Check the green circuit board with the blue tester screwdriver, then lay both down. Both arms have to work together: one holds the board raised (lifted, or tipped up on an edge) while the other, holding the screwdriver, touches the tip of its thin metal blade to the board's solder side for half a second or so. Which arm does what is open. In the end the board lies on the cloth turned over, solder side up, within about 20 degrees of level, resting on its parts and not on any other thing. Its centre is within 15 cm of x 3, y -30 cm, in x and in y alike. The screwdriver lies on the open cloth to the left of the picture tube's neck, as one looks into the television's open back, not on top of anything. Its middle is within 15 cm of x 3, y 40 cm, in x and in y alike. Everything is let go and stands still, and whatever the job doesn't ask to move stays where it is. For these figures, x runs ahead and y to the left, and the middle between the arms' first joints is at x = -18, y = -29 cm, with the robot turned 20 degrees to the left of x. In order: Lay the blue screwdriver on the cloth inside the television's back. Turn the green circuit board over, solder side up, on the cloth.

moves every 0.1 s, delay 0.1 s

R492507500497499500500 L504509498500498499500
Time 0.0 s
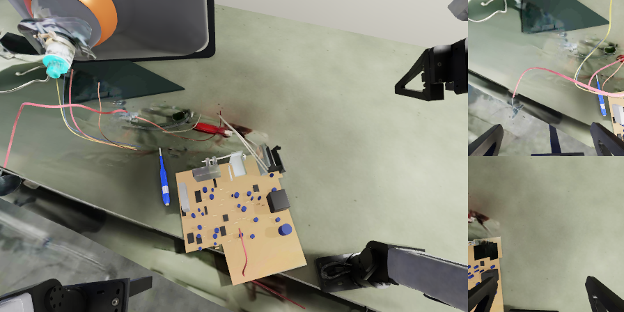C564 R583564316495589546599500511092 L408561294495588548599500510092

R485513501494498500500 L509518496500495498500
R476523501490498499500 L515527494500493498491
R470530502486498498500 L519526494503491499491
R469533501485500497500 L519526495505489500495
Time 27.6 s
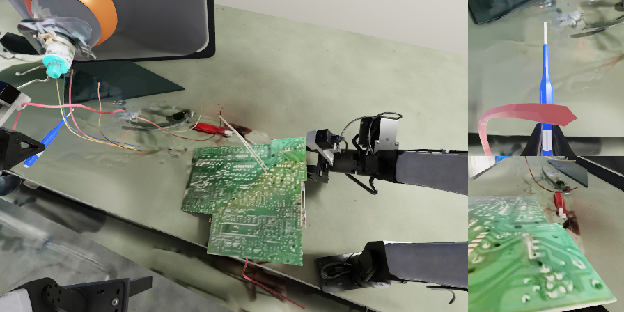C564 R540621310413540528526491596057 L396606304512588547598495483011

R494508480498492504490 L440502527502467504490
R494508480498492505490 L440505527502467505490
R494508480498492505490 L439506526502467505490
R494508480498492505490 L450501520503475506490
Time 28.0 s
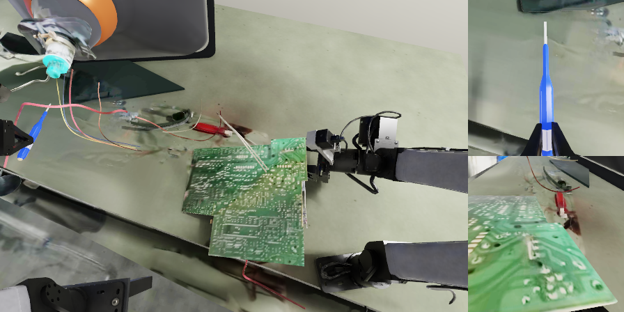C564 R540621310412540527526491596057 L386611310502589546600494508011

R494508480498492505528 L450503520503475507490
R494508480497493505528 L448506520503474507490
R494507481497493505524 L452504518503478507490
R492499484501492508500 L450509517503476508490
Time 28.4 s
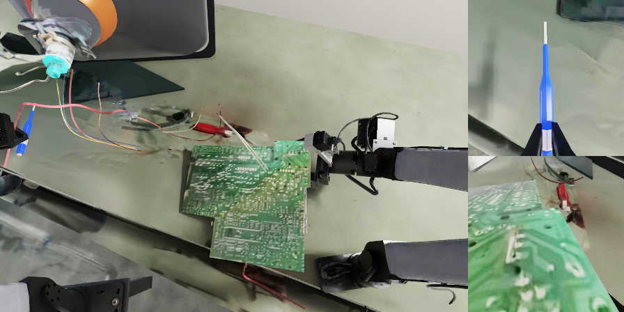C564 R541625309415545526526495596083 L378616314493590544596494527011

R490496485503492509500 L448511517504474509490
R490495486504492510500 L453507516504477509490
R491494486504492510500 L455510514504478509490
R492493486504492510500 L456510513504479509490
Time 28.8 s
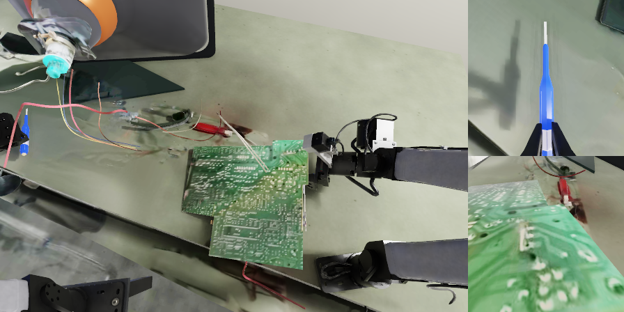C564 R541625308415546526527495596083 L372624317483590541589496546011

R500489484504491510500 L461513512504483509490
R508486483504491511500 L467516508503488508490
R516478483504492510500 L472512505503492508490
R517472483505493510500 L476510502502494507490
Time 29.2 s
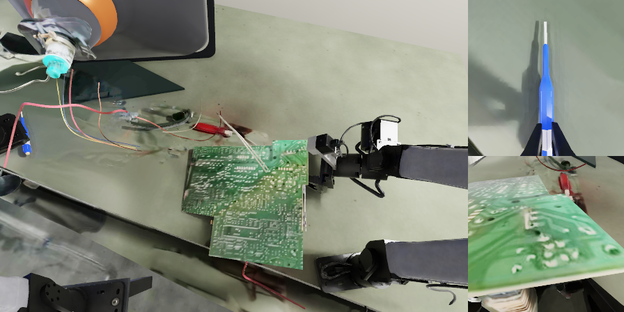C564 R548625308417549525527496596083 L368629319478588542585496552011

R513462480501496508500 L478507500501494506490
R509455480498499505500 L479506498500494506490
R503453483498500503500 L480505496499494505524
R499458487498501503500 L481504495498495505524
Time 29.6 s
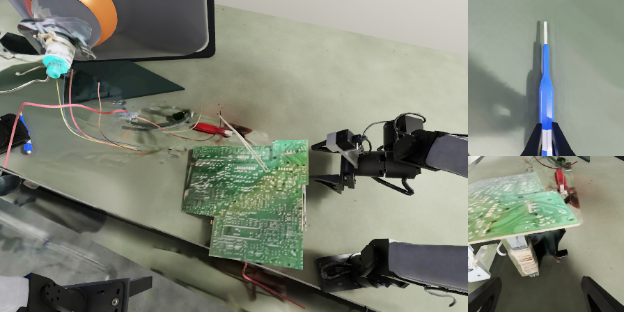C564 R554616305421555527530497595083 L367629320477587543585496553016

R494473488497499507500 L482500494498495505519
R491483491498498510500 L483496493498495505500
R490487494500497511500 L486482489498495505500
R490487498503497511500 L489469485498495505500
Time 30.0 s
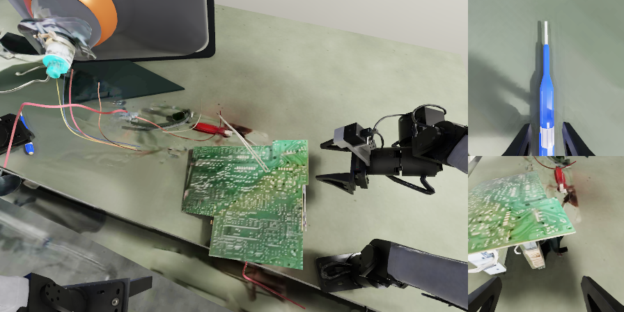C564 R555613302424560525532501595083 L367629320477587543585496553034

R490486500505497512500 L488468485499495505500
R490485501506497512500 L488460487500495506500
R490485501506497512500 L487461488500495505500
R490485501506497512500 L487463488499495505500
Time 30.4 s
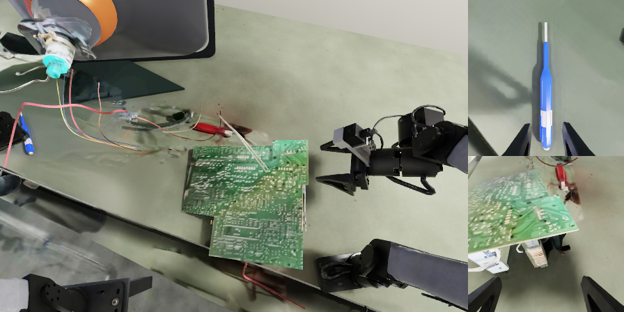C564 R555614302424560524532502595083 L369622317477588542585497553034

R490485501506497512500 L485463491500496505500
R490485501506497512500 L485465493501496506500
R490485501506497512500 L485468493501496506500
R489485501506497512500 L484473494500496506500
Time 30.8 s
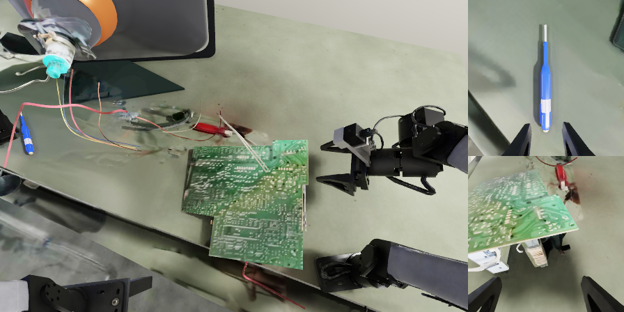C564 R555614302424560524532502595083 L370617315478588541585497553034

R489485502506497512500 L483473495501496506500
R489486502505497511500 L483472496501496506500
R490486502505498511500 L484471495501496506500
R490487502504498511500 L483469495502496507500
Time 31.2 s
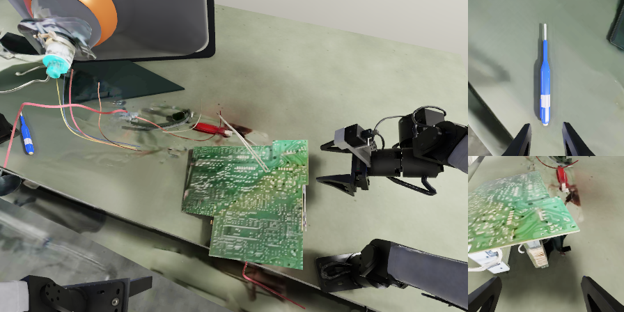C564 R555613302423559524531501595083 L370615315478589540584497553034

R490487502504498511500 L483471495502496507500
R490487502504498511500 L483475496502496507500
R490487503504498511500 L482478497501496507500
R491487503504498511500 L482479497501496506500
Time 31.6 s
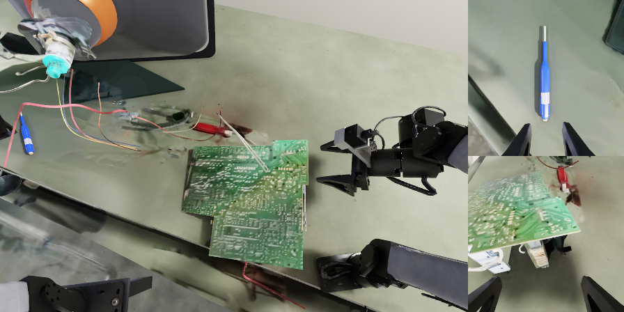C564 R555613302423559524531502595083 L371614314478589540584497553034

R491487503504498511500 L482479498502496507500
R491486503505499511500 L482480498502496507500
R491486504505499510500 L482481498502496507500
R491486504505499510500 L482481498502496507500
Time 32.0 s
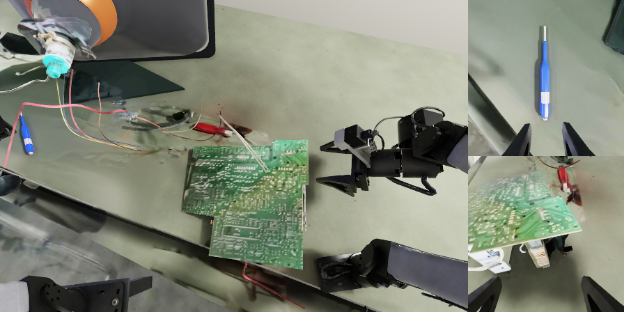C564 R555613302423559524531502595083 L371613314478589540584497554034

R491486504505499510500 L482481498502496507500
R490486503505499510500 L482481498502496507500
R491486504505499510500 L482481498502496507500
R491487503505499510500 L483482498502496506500
R492488503504499509500 L488485499501497505500
R492488503504499509500 L494493499
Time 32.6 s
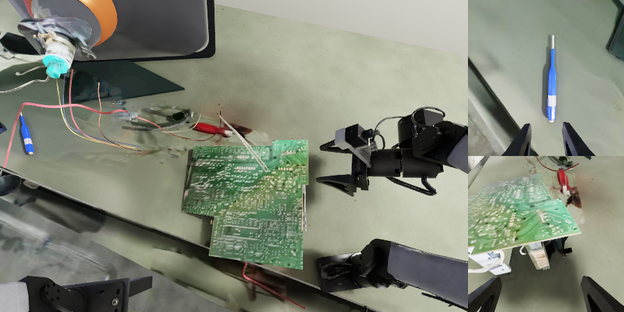C564 R555613302422558524531502595083 L367609314472587542583500556034

R492488503504499508500 L498499499
R492488503504499508500
R492488503504499508500
R492488503504499508500
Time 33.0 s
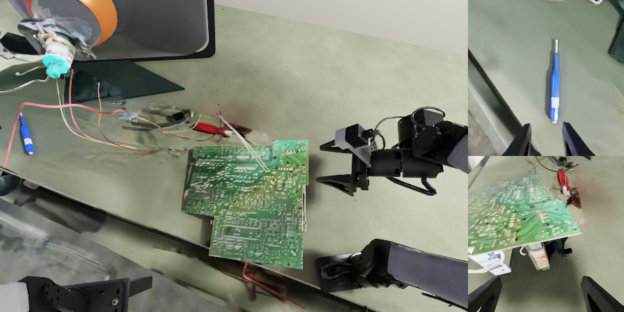C564 R555613302422558524531502595083 L366609314471587541582501557034

R492488503504499508500
R493489503504499508500
R495491503504499506500
R497494502503499504500
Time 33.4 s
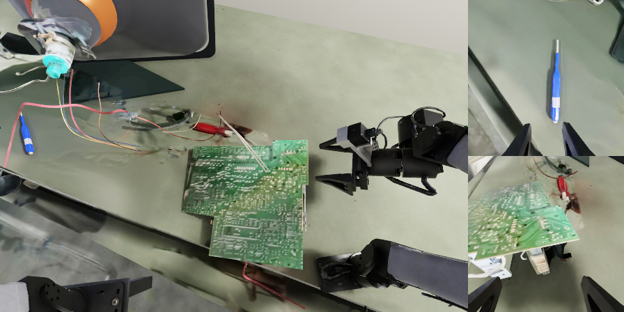C564 R553611302419553525530502595083 L366608314471587541582501557034

R497496502502499503500
R498496502502499503500
R498497501502499503500
R498497501502499502500
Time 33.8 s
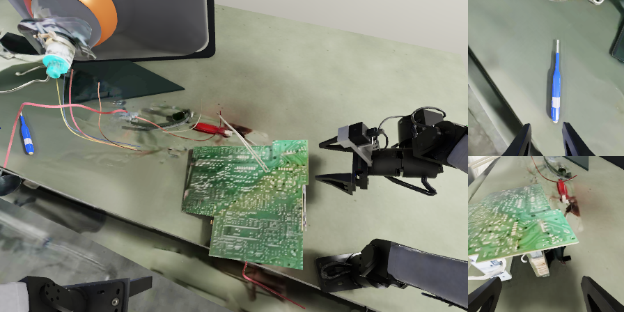C564 R553610302419553525530501595083 L366608314471587541582501557034

R498497501
R498498501
R498498501
R498498501
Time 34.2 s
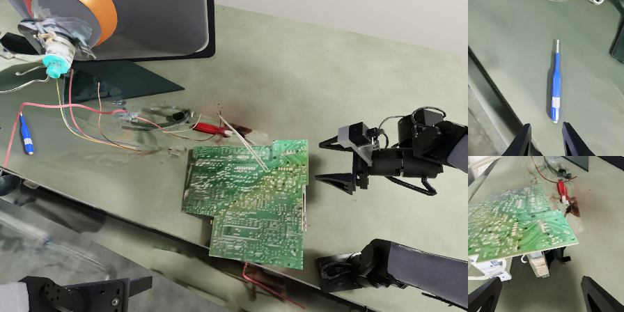C564 R553610302419552525530501595083 L366608314471587541582501557034

R498498501
R499498501
R499498501
R499498501
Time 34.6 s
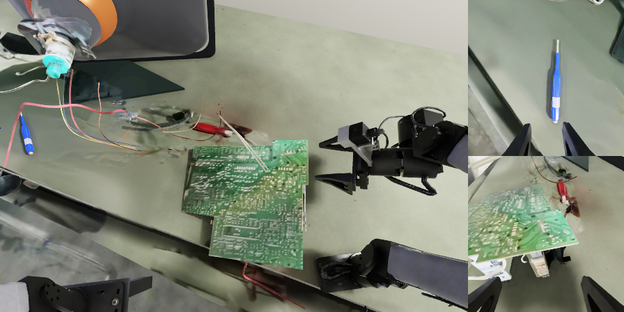C564 R553610302419552525530501595083 L366608314471587541582501557034

R498498501
R498498501
R498498501
R499498501
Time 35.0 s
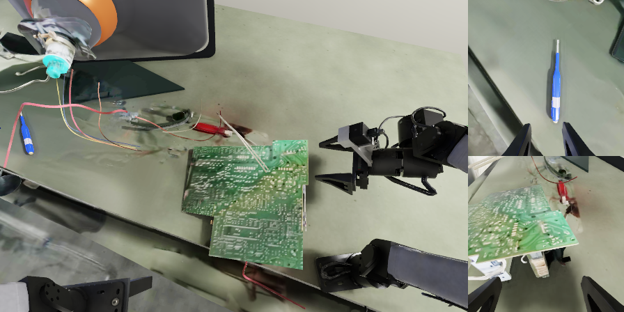C564 R553610302418552525530501595083 L366608314471587541582501557034

R499498501
R499498501
R498498501
R498498501
R499498501
R499498501
done
